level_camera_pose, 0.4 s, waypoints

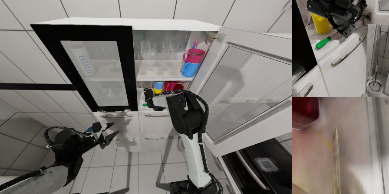R 150 564 467, 57 63 52, 3 62 -79, 4. L -156 450 205, 74 17 65, 64 11 -76, 51. Camera 582, 1 72 70, 100 -2 0
R537641367557563552503562421004 L461613301574517565564511424051

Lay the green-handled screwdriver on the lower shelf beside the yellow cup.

R537644367557563553503563422000 L461612301575516564563511424052
